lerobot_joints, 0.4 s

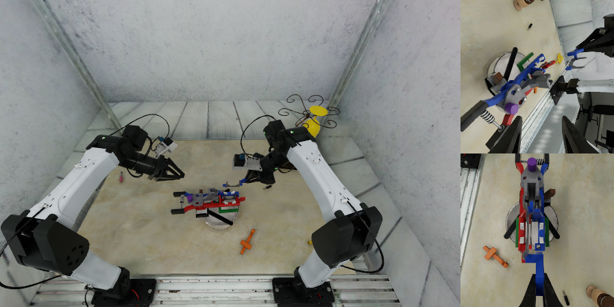R joints 16 98 101 -83 -34 -76, 297 -122 250, -1 57 -82, 100 7 4, 8. L joints -9 95 92 -75 54 2, 302 120 269, 1 -82 -57, -31 -55 77, 38. Camera -55 -55 792, 66 -1 -75, -1 -100 0
{"right_j1.pos": 15.7, "right_j2.pos": 97.9, "right_j3.pos": 101.4, "right_j4.pos": -83.3, "right_j5.pos": -33.8, "right_j6.pos": -75.9, "right_grip.pos": 8, "left_j1.pos": -8.6, "left_j2.pos": 94.6, "left_j3.pos": 92.5, "left_j4.pos": -74.6, "left_j5.pos": 53.7, "left_j6.pos": 2.2, "left_grip.pos": 39}

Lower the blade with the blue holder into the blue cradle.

{"right_j1.pos": 15.5, "right_j2.pos": 100.2, "right_j3.pos": 100.5, "right_j4.pos": -83.3, "right_j5.pos": -29.3, "right_j6.pos": -77.5, "right_grip.pos": 0, "left_j1.pos": -8.5, "left_j2.pos": 94.9, "left_j3.pos": 92.7, "left_j4.pos": -75.7, "left_j5.pos": 54.4, "left_j6.pos": 2.7, "left_grip.pos": 40}
